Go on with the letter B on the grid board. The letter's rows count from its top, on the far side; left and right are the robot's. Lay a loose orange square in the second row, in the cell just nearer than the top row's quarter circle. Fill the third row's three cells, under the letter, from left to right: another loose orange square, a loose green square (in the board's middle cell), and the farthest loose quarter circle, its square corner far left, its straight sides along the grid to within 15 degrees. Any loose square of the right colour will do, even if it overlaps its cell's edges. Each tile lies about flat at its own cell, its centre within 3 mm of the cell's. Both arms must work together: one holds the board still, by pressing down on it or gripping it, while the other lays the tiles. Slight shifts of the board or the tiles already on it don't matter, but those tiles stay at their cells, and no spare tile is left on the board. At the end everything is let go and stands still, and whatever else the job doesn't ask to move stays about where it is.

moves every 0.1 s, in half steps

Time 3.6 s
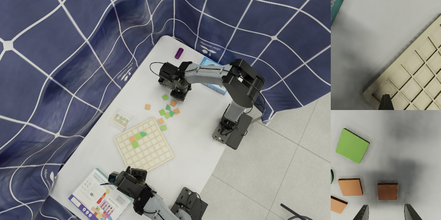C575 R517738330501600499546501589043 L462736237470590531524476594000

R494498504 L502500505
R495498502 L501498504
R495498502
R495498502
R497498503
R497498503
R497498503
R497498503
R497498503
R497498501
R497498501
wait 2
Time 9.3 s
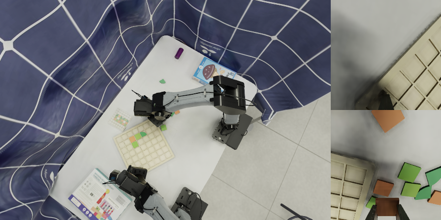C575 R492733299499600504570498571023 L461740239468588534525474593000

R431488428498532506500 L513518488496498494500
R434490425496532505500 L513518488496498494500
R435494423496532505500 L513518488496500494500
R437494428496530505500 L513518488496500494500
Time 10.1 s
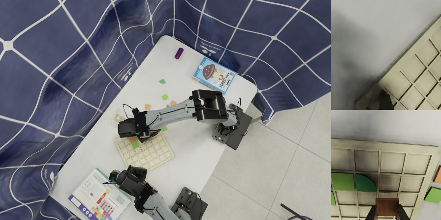C575 R479736282502600503584497554023 L461740239468588534525474593000

R466498458495518502500 L513518488496500494500
R469496463496516505500 L513518488496500494500
R472492471496512505500 L513518488496500494500
R477496477498508506500 L513518488496498494500
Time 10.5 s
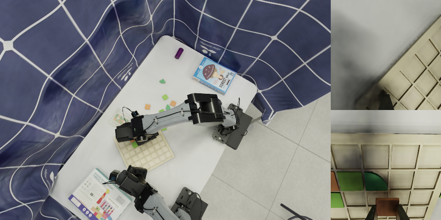C575 R478738279503600502587497549023 L461740239468588534525474593000

R479500482498504506500 L513518488496498494500
R480504484498504506500 L513518488496500494500
R484508486 L513518488496500494500
R484510486 L513518488496500494500
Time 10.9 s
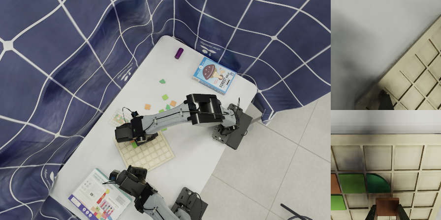C575 R477739278501600501588498548023 L461740239468588534525474593000

R490506486 L513518488496498494500
R492506486 L513518488496498494500
R494504487 L513518488496500494500
R494504487 L513518488496500494500
R494504487 L513518488496500494500
R494504487 L513518488496498494500
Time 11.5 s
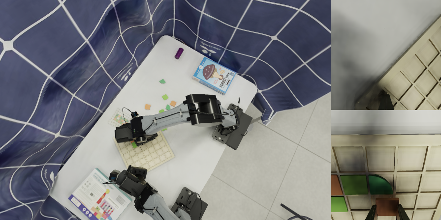C575 R476739278501600501588498547023 L461740239468588534525474593000

R495502490 L513518488496500494500
R495500492 L513518488496498494500
R493496495 L513518488496500494500
R492496497 L513518488496500494500
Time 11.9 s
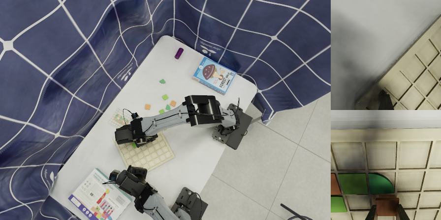C575 R477740277502600501588498547023 L461740239468588534525474593000

R492496497 L513518488496500494500
R492496499 L513518488496498494500
R492494499 L513518488496500494500
R492494499 L513518488496500494500
R496494499 L513518488496500494500
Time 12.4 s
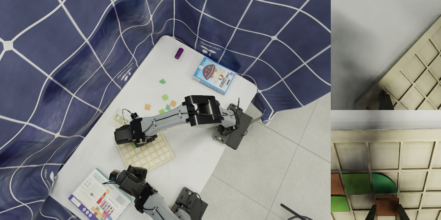C575 R476740277501600501588499547023 L461740239468588534525474593000

R498498499 L513518488496498494500
L513518488496500494500
R500498500500498500515 L513518488496500494500
R500498500500498500515 L513518488496500494500
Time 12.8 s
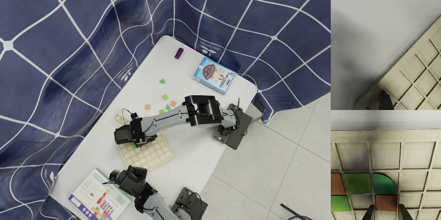C575 R476740277501600501588499547033 L461740239468588534525474593000

R500498500500498500509 L513518488496498494500
L513518488496498494500
L513518488496500494500
L513518488496500494500
R498486499499500504500 L513518488496500494500
R492472499497500508500 L513518488496498494500
R488450498497500514500 L513518488496500494500
R482428498496500522500 L513518488496500494500
R486426527498514518506 L513518488496500494500
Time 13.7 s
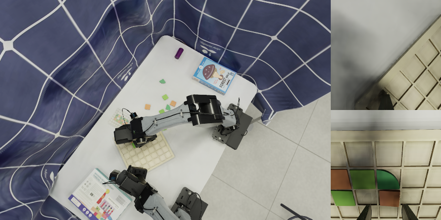C575 R474736276497600500588502547039 L461740239468588534525474593000

R491434559498528512506 L513518488496500494500
R496456556498528506500 L513518488496500494500
R501470573499534502500 L513518488496498494500
R505472579499534502500 L513518488496498494500
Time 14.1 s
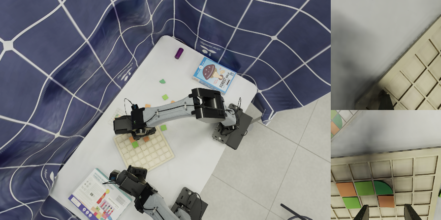C575 R474733285496600500593504535043 L461740239468588534525474593000

R506472577499534502500 L513518488496500494500
R507476586499536502500 L513518488496500494500
R509480586499538502500 L513518488496500494500
R510480578499534502500 L513518488496500494500
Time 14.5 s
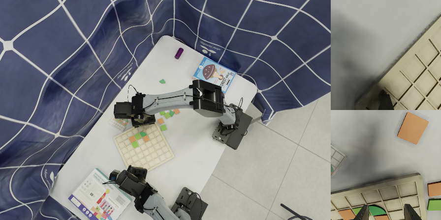C575 R474733298497600500598503519043 L461740239468588534525474593000

R513488581500536500500 L513518488496500494500
R512494577501536498500 L513518488496498494500
R513500575501534498500 L513518488496498494500
R511500553501524498500 L513518488496500494500
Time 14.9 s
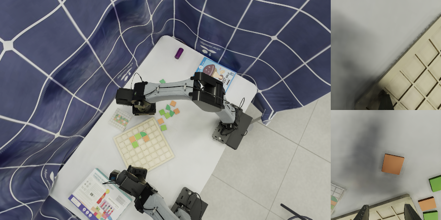C575 R475733308498600500600502504043 L461740239468588534525474593000

R508508541499524497500 L513518488496500494500
R508514537499526496500 L513518488496500494500
R509520539499528496500 L513518488496500494500
R510522536500526494500 L513518488496500494500
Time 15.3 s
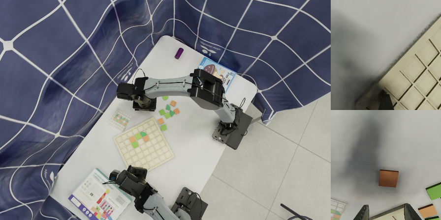C575 R476734314499600500600501493043 L461740239468588534525474593000

R510518531500522494500 L513518488496498494500
R507518522499516496500 L513518488496498494500
R506518517501512498500 L513518488496498494500
R505520515501508498500 L513518488496500494500
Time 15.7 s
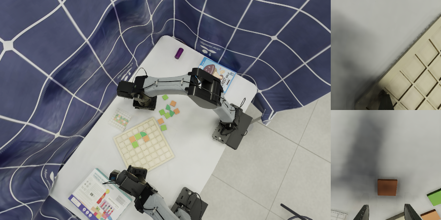C575 R476736315500600500599500488043 L461740239468588534525474593000

R509526512501508498500 L513518488496500494500
R513526511499508496500 L513518488496500494500
R517524511500506494500 L513518488496498494500
R522522510499506491500 L513518488496500494500
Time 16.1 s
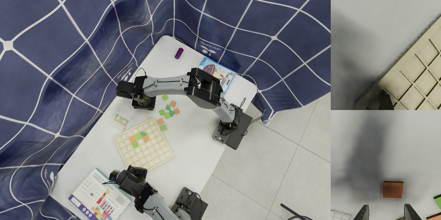C575 R474737316498600500599502487043 L461740239468588534525474593000

R522520510498506493500 L513518488496500494500
R520518509500506494500 L513518488496500494500
R520516509500506494500 L513518488496498494500
R519516507500506494500 L513518488496500494500
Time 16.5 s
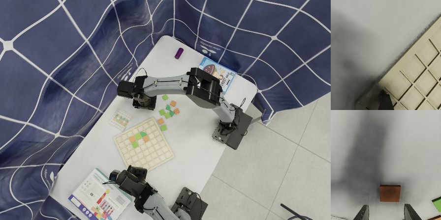C575 R475738316500600500599500486043 L461740239468588534525474593000

R513512505499504496500 L513518488496500494500
R509508503 L513518488496500494500
R504504501 L513518488496498494500
L513518488496498494500
